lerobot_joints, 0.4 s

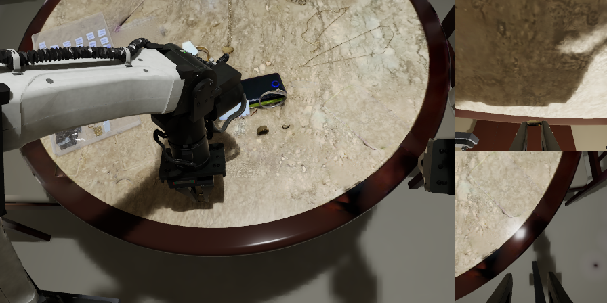R joints 14 63 44 -42 7 12, 265 -266 125, 49 -1 -87, 0 -100 1, 35. L joints -37 115 78 -67 14 -46, 218 92 36, -34 -6 -94, 18 -98 -1, 14. Camera 42 -13 568, 44 11 -89, 10 -99 -7
{"right_j1.pos": 14.1, "right_j2.pos": 63.3, "right_j3.pos": 44.1, "right_j4.pos": -42.1, "right_j5.pos": 7.4, "right_j6.pos": 11.8, "right_grip.pos": 38, "left_j1.pos": -37.3, "left_j2.pos": 115.0, "left_j3.pos": 78.0, "left_j4.pos": -67.2, "left_j5.pos": 14.3, "left_j6.pos": -45.8, "left_grip.pos": 15}

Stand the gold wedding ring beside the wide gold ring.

{"right_j1.pos": 14.1, "right_j2.pos": 63.3, "right_j3.pos": 44.1, "right_j4.pos": -42.1, "right_j5.pos": 7.4, "right_j6.pos": 11.8, "right_grip.pos": 39, "left_j1.pos": -44.2, "left_j2.pos": 106.6, "left_j3.pos": 75.0, "left_j4.pos": -57.1, "left_j5.pos": -2.8, "left_j6.pos": -57.2, "left_grip.pos": 11}
